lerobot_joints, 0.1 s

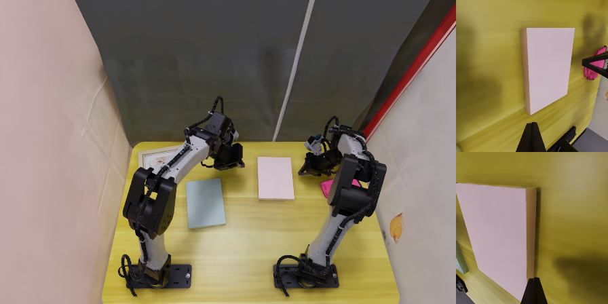R joints -19 116 81 -66 -32 -21, 342 -254 47, 2 54 -84, -1 -84 -54, 0. L joints -26 107 82 -44 32 -30, 340 -34 114, 4 -61 -79, -5 -79 61, 0. Camera -108 13 966, 51 0 -86, 0 -100 0
{"right_j1.pos": -18.9, "right_j2.pos": 115.7, "right_j3.pos": 81.0, "right_j4.pos": -65.6, "right_j5.pos": -31.6, "right_j6.pos": -21.1, "right_grip.pos": 0, "left_j1.pos": -25.8, "left_j2.pos": 107.2, "left_j3.pos": 82.0, "left_j4.pos": -44.1, "left_j5.pos": 32.0, "left_j6.pos": -30.1, "left_grip.pos": 0}

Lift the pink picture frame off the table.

{"right_j1.pos": -19.0, "right_j2.pos": 115.8, "right_j3.pos": 80.8, "right_j4.pos": -67.2, "right_j5.pos": -32.5, "right_j6.pos": -20.9, "right_grip.pos": 0, "left_j1.pos": -27.8, "left_j2.pos": 112.9, "left_j3.pos": 81.8, "left_j4.pos": -38.3, "left_j5.pos": 36.1, "left_j6.pos": -33.1, "left_grip.pos": 0}
